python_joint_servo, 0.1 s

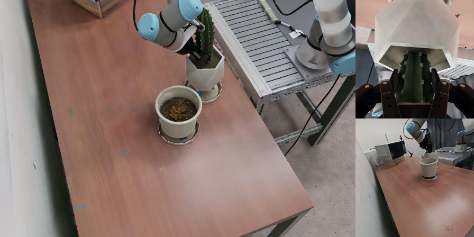R joints -14 -60 80 -70 -106 157, 492 -64 223, -67 -11 -73, 22 -97 -6, 56. Camera 895 734 1153, -19 -51 -84, -93 36 0
arm.servo_j([-0.251, -1.046, 1.399, -1.220, -1.843, 2.738])
arm.gripper.move(0.056)

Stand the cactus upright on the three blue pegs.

arm.servo_j([-0.249, -1.045, 1.400, -1.223, -1.843, 2.739])
arm.gripper.move(0.017)
